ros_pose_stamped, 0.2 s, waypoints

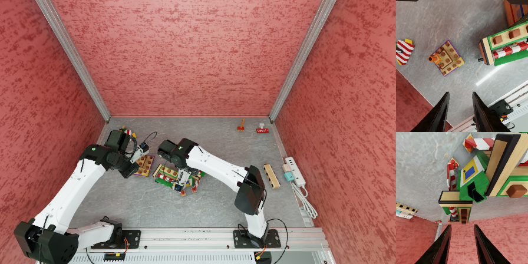R 264 -22 172, 37 -18 -91, 42 91 -1, 40. L 248 239 192, 32 -9 -94, -69 -71 -17, 41. Camera -122 -36 893, 63 -1 -77, -1 -100 1
right_pose: {position: {x: 0.2637, y: -0.0223, z: 0.1724}, orientation: {x: 0.210, y: 0.954, z: -0.051, w: 0.206}}
right_gripper: {position: 0.0397}
left_pose: {position: {x: 0.2483, y: 0.2389, z: 0.1923}, orientation: {x: -0.908, y: 0.383, z: -0.169, w: 0.021}}
left_gripper: {position: 0.0409}

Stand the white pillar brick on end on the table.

right_pose: {position: {x: 0.2686, y: -0.0226, z: 0.1713}, orientation: {x: 0.219, y: 0.952, z: -0.050, w: 0.207}}
right_gripper: {position: 0.0396}
left_pose: {position: {x: 0.2481, y: 0.2389, z: 0.1922}, orientation: {x: -0.908, y: 0.384, z: -0.169, w: 0.021}}
left_gripper: {position: 0.0397}
